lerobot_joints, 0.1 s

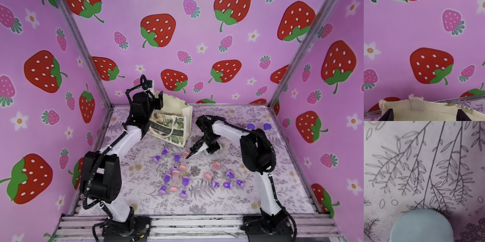R joints 31 130 101 -64 4 -80, 371 -98 25, 1 -9 -100, 94 35 -2, 35. L joints -12 96 72 19 -1 0, 528 191 324, 98 -20 -9, -20 -98 0, 61. Camera -117 67 880, 64 -1 -77, -1 -100 0
{"right_j1.pos": 30.8, "right_j2.pos": 129.8, "right_j3.pos": 101.0, "right_j4.pos": -63.6, "right_j5.pos": 4.2, "right_j6.pos": -80.1, "right_grip.pos": 37, "left_j1.pos": -12.4, "left_j2.pos": 96.4, "left_j3.pos": 72.5, "left_j4.pos": 19.1, "left_j5.pos": -0.5, "left_j6.pos": -0.1, "left_grip.pos": 65}

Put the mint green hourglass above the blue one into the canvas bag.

{"right_j1.pos": 30.8, "right_j2.pos": 129.3, "right_j3.pos": 101.2, "right_j4.pos": -63.5, "right_j5.pos": 4.3, "right_j6.pos": -80.2, "right_grip.pos": 0, "left_j1.pos": -12.4, "left_j2.pos": 96.3, "left_j3.pos": 72.8, "left_j4.pos": 18.6, "left_j5.pos": -0.5, "left_j6.pos": -0.1, "left_grip.pos": 66}
